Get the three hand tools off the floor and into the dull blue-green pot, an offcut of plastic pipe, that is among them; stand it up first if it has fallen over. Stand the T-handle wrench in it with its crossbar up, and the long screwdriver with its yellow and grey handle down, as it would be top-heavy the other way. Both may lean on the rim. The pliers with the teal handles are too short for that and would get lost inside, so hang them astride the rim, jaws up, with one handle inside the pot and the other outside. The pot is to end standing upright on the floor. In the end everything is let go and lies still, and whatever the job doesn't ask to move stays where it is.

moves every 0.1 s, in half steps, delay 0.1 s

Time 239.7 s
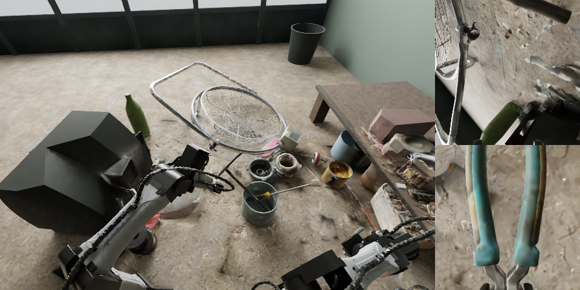C547 R608692304514592536548526416024 L473648357501571570456563436034

R339394559506544574490
R334392547502544575490
R338392543502544572490
R348392545502546570490
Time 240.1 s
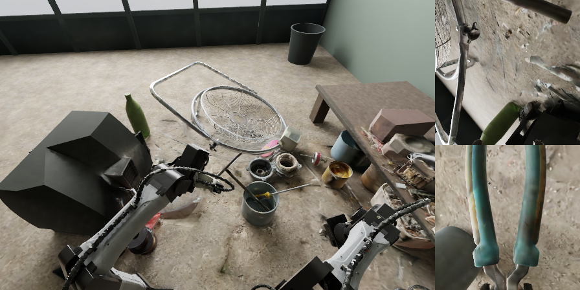C547 R585679315489592538522539411024 L473648357501571570456563437034

R358392553505544570490
R363390559510544569490
R366388556509540572490
R362384552508536576490
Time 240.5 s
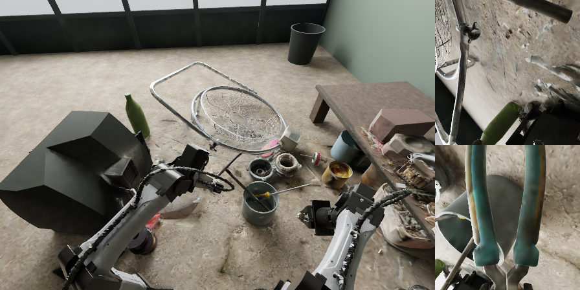C547 R564666324468585542493542409024 L473647357501571570456563437034

R363382540502530578490
R362380530497524582490
R378394524489518584490
R395406523481512585490
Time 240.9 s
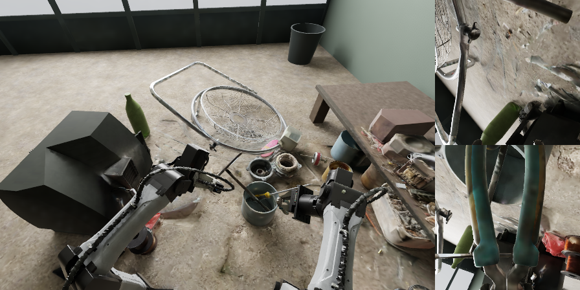C547 R544654330446571546469534411024 L473647357501571570456563437034

R424430529481508578490
R445448535479502574490
R463458530488500559490
R471460525494500545490
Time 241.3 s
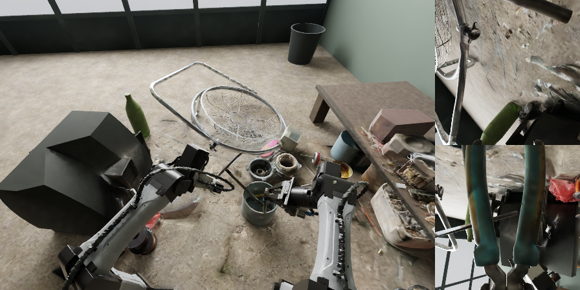C547 R534649335427555541457509410024 L473647357501571570456563437034

R476456513502498530490
R481458506506498522490
R484462503507498518490
R487464503508498515490
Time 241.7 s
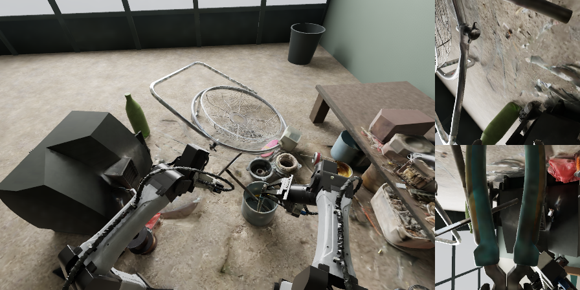C547 R533648337422548539456501410024 L473647357501571570456563437034

R489464502509498513490
R489466502508498512490
R489466502508498512490
R489466502508498512490
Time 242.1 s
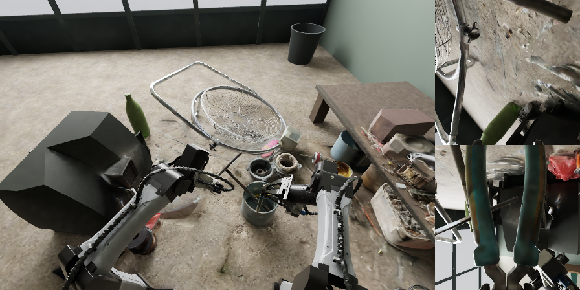C547 R532648337421547539455500411024 L473647357501571570456563437034

R489468502508498512490
R489468502509498511490
R489468502509498511490
R489468502508496512490
R489468499508496512490
R489468499508496512490
R489466499509498511490
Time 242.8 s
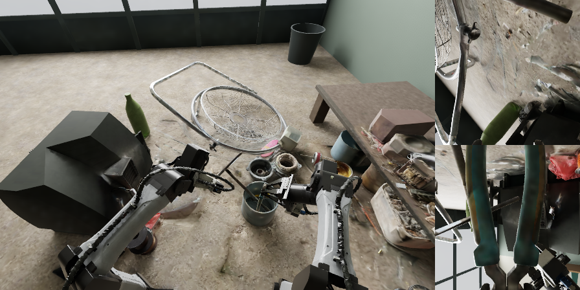C547 R533648337421547539455500411024 L473647357501571570456563437034

R489466499509498511490
R489466499509498511490
R487466498508498512490
R487466498508498512490
R487466498508498512490
R487466498508498512490
R487466498509498511490
R490468498508498509490
R492474497505498506490
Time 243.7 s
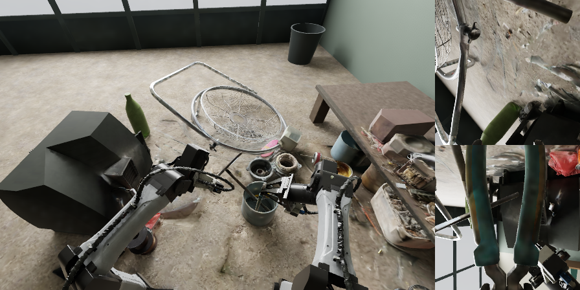C547 R532647338420545540455500410024 L473647357501571570456563437034

R492478497504498505490
R493482498504498505490
R493484498504498505490
R495484497504498505490
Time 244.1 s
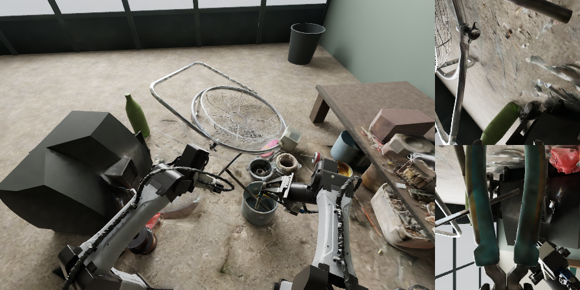C547 R532645338420544540456501410024 L473647357501571570455563437034

R493490495504498505490
R492496497
R492500497
R492506494
R492510494
R492508494
R490508495
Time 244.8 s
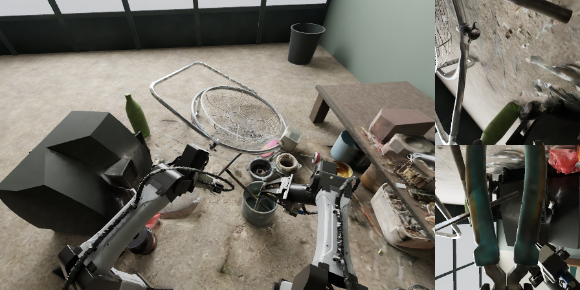C547 R532648338419544540456500410024 L473647357501571570455563437034

R492508497
R490508495
R492508497
R493510495
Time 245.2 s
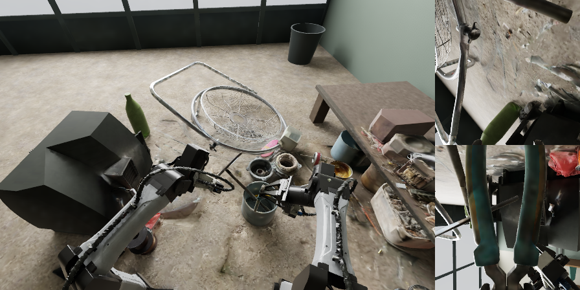C547 R532650338419544540456500410024 L473647357501571570455563437034

R493508495
R493508495
R495508497
R495508497
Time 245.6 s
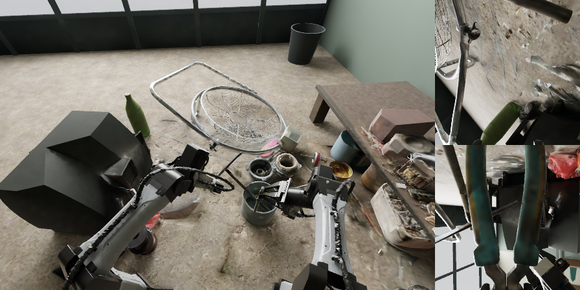C547 R531653337419544540456499410024 L473647357501571570455563437034

R493510495
R493510495
R493508495
R495508497505498503490
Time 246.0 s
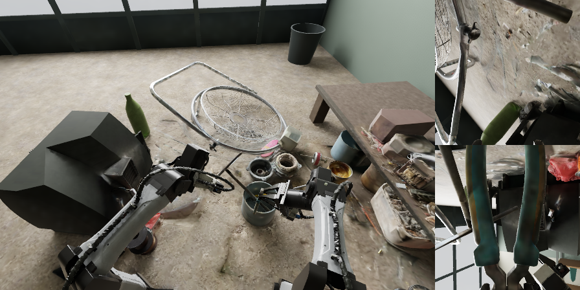C547 R531655337419544540456499410024 L473647357501571570455563437034

R495510497505498503490
R493510495
R493510495
R495508497505498503490
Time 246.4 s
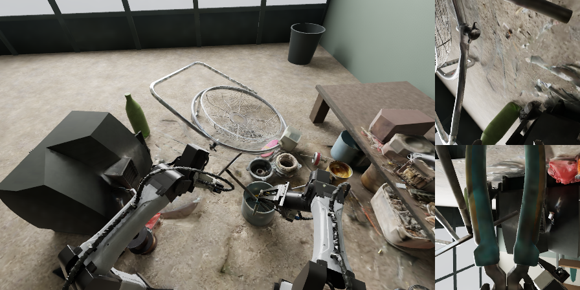C547 R531658337419544539456499410024 L473647357501571570455563437034

R495508497505498503490
R495508497505498503490
R495510497
R495510497505498503490
